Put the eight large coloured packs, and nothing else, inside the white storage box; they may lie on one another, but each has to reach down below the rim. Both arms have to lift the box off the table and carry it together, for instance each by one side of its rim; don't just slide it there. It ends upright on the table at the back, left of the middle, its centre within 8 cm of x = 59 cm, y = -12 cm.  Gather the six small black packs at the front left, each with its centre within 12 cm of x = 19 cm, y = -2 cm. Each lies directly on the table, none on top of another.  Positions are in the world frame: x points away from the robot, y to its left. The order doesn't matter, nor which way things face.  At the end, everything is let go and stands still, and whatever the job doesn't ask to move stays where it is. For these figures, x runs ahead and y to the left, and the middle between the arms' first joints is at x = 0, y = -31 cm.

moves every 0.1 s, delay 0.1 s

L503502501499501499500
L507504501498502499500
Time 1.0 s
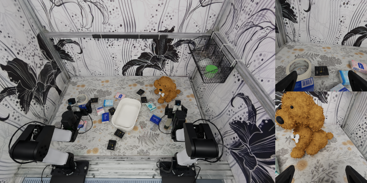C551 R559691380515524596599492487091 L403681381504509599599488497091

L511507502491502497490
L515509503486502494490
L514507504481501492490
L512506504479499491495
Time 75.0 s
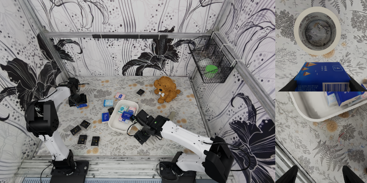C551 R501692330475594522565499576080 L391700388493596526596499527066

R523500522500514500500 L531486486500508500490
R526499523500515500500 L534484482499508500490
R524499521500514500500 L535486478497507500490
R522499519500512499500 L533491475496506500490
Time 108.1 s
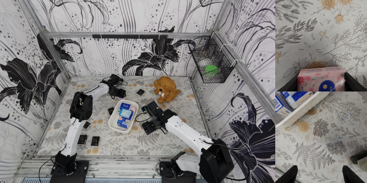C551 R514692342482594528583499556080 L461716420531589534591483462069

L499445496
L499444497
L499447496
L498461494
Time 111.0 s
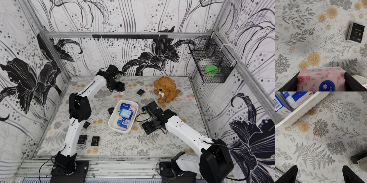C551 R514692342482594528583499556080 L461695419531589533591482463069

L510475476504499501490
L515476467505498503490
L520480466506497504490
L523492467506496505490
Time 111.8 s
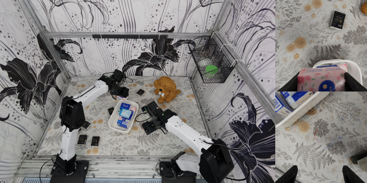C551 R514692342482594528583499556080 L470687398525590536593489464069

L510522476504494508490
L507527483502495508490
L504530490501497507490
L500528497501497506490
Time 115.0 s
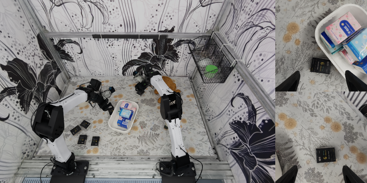C551 R498693425462584538565495576081 L445694383549584524554492416081

R499535502495497501500 L497523497511516494500
R499530503497497501500 L499520499510513495500
R498523505498498502500 L499519499508510496500
R499518505 L500520499505507497500
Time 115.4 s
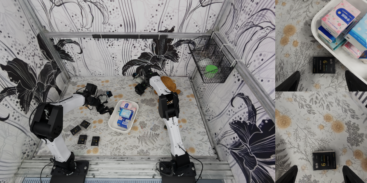C551 R497701427462586535563497577081 L443700382556579525543498410081

R499515504 L501520498502505498500
R499511504 L501521497500504498500
R499510503 L501524495498503499500
R499512502 L500527494497502499500
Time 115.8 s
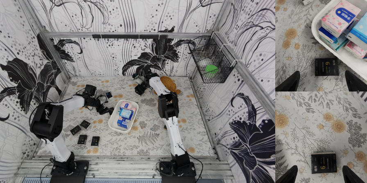C551 R497704428462586535563497577081 L443701383558576528540503408081

R499514501 L500527493496502500500
R500515500 L500525493496502500500
R500515499 L500522494496502500500
R500513499 L500520493497502500500
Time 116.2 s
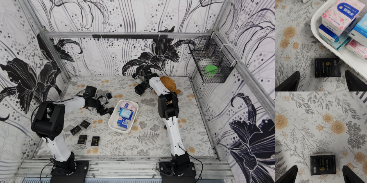C551 R497704428462585535563496577081 L443704383559576528540503408081

R500513499 L499519492496502500500
R500513499 L499519492496502500500
R500512499 L499518492496502500500
R500511499 L499518492496502500500
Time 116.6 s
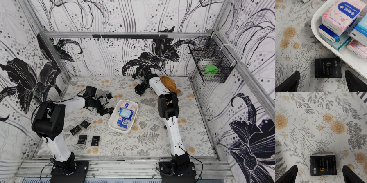C551 R497705428461585535563497578081 L443704383559576528540503408081

R500508499 L499516492496502500500
R500503499 L500510495
L501503498
hold
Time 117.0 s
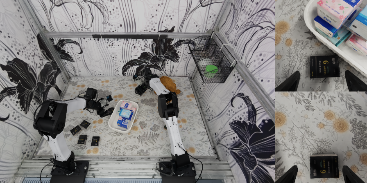C551 R497708428460585533563499578081 L443709381559577524538500408081

hold
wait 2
R498503500
R497507500
R496513501501502500500
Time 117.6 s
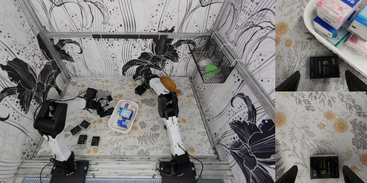C551 R497708428460585533562499578081 L443709381559577524538500407081

R494516501501503500500
R495517502501503500500 L501503499
R496513504502504500500 L502507499500498500500
R497511506502503500500 L504512498500497500500
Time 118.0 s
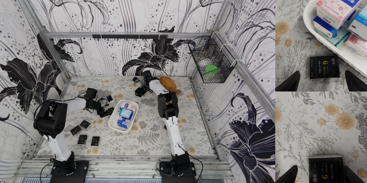C551 R497713427460585533563500577081 L443709381559577524538500407081

R497514504501503499500 L505515499500496500500
R498514503501503499500 L504516501500495500500
R498515502500503498500 L504515503500495501500
R498515501500502498500 L503514505501496501500
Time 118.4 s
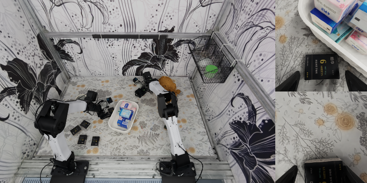C551 R497716428459585534564500577081 L443713380560576525540499408081

R498513502 L502513506502497501500
R498511502 L501512505501497502500
R499513500 L500510504501498502500
R499514499499502498461 L500507504501498502461
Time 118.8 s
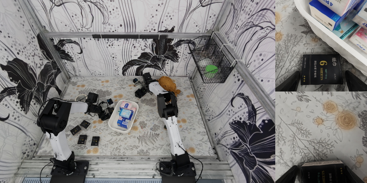C551 R497718429459584536564499577081 L443717380560576526541499409081

R499515498499502498461 L501506503501498502461
R500514497498502497479 L500505502500498502479
R501513496498502497486 L500504502500498502487
R502512495497502496486 L500502501499498502487
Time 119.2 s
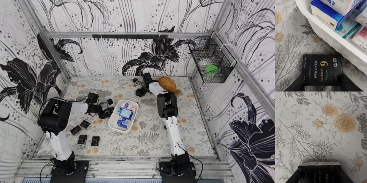C551 R496718430458583537564498576057 L443718381560575527541500409056

R502511495497502496486 L500501501499498502487
R502507495497502496490 L499497501499498502490
R503503495497502496490 L497492502499498502490
R503491495497502496490 L494478503499498502490
R504479495497502496490 L491465503
R505468496497502496490 L487448506
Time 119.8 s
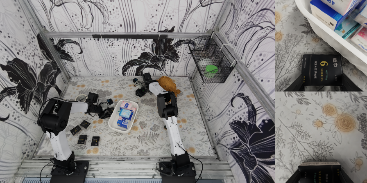C551 R496718429459584536564499576057 L443717380559576525542498409056

R504456499499502497490 L484435510503499501490
R503459501 L488445507
R502469499 L493462500
R502477497 L497478494
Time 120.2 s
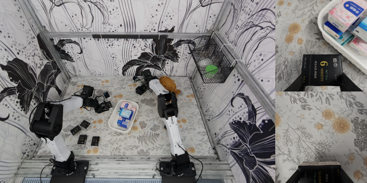C551 R496711429460585534565500576057 L439702384558576529543501410056

R501478499 L497484495
R501475502503501499490 L497479500
R500474504504501499490 L497476504
R500477503504501499490 L499476505503500500490
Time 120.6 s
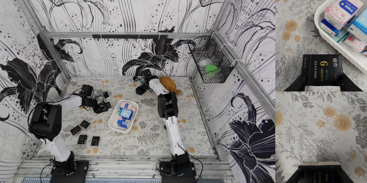C551 R497711428460586532565502576056 L438701382558578525543497410056

R499477503504501499490 L499476504503500500490
R499476504504501499490 L500478504504500500490
R499476504504501499490 L500479504504500500490
R499476504504501499490 L500481504504500500490
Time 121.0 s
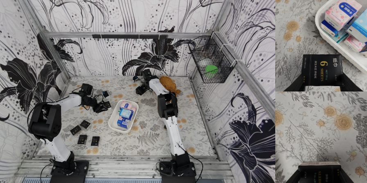C551 R497711428460586532565502576056 L437700382558578525543497410056

R500480504504501499490 L500482505504500500490
R501484502503501499490 L500481505505500500490
R501487501 L500481506505500500490
R500489501 L500483505504500500490
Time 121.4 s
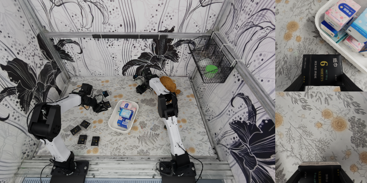C551 R498708428462586534565499576056 L438698382558578525543497410056

R499493501 L500489504
L499498501
R499502500 L499503498
R499503500 L499504498
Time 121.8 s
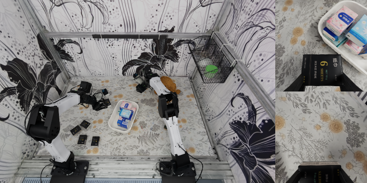C551 R498705429462585536566498575056 L438694383558577528543500410056

R499503500 L499503499
R499503500 L499503499
R499503500 L499503499
R499503500 L499503499
R499503500 L499503499
R499502500 L499503499
R499503500 L499503499
R499498500 L496503496
R499494499 L493504492500499500490
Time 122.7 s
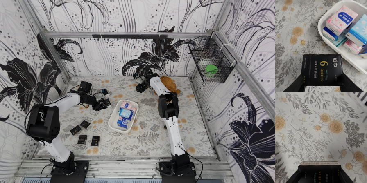C551 R498704429462585536566498575056 L438694383558577527543500410056

R496481495500499501490 L483505482500498501490
R494472491 L476502475501497501490
R493468488500498501490 L475498476503497501490
R484466480502496501490 L475498475503499502490
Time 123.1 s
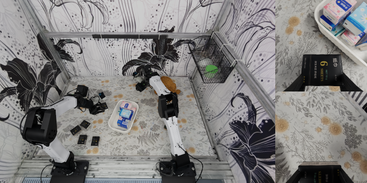C551 R496700429461585536565497576056 L431697376556578527546498411056

R477471472503494502490 L475501473502501503490
R473477467503493502490 L474503470501502504490
R469483468504492503490 L473505467499502504490
R469488472505493504490 L473505465498502504490
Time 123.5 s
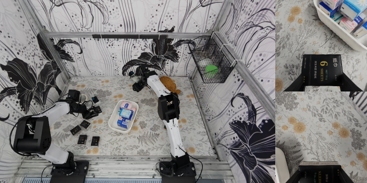C551 R489691420459584535560496580056 L422697368553579530548501412056

R471491473505493504490 L474505465498503504490
R470489474505493505490 L474506463497502504490
R469486474506492506490 L474507462497502504490
R469484474505492506490 L475507461496501503490
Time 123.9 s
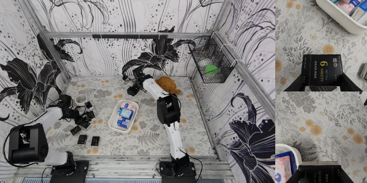C551 R480690410455583533554495584056 L412698359549581531549503413056

R468485472504492506490 L474508461496499503490
R468485471503492505490 L475507461496498502490
R469488470502492505490 L476507461496497502490
R469491468501491505490 L476507461495495501490
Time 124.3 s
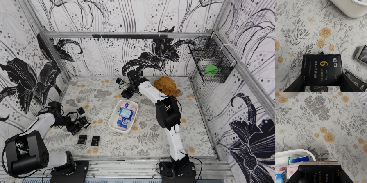C551 R469686401450580532546493588056 L401699349545583533554504416056

R469493468501491505490 L476508460495493500490
R470494468501491505490 L477508461495492499490
R470498469501491505490 L479507461496489498490
R471502469501492505490 L480507462496487498490
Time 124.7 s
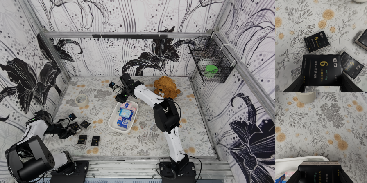C551 R459685391445579528538494592056 L390701339538585537565504424056

R471505470501492505490 L482508463497483498490
R471508470501492505490 L484509466497482497490
R470508470501491505490 L489519472497483497490
R470508471501491506490 L492529478497486496490
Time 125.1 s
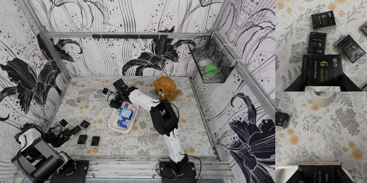C551 R449689381442578523529494595056 L381703328529585544580504440056

R470508471501491506490 L498534486498492497490
R471510471501491506490 L498532494499496499490
R471512470500491505490 L497524500
R470515470499491504490 L496517501
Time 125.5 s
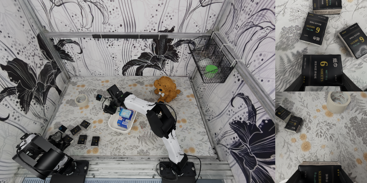C551 R440691371437575518520493598056 L381713323527585545586499449056

R470518470498492503490 L496510502
R471524470497492501490 L499507500
R480526480497494500490 L502504500
R483527483496495499490 L504503498499500497526
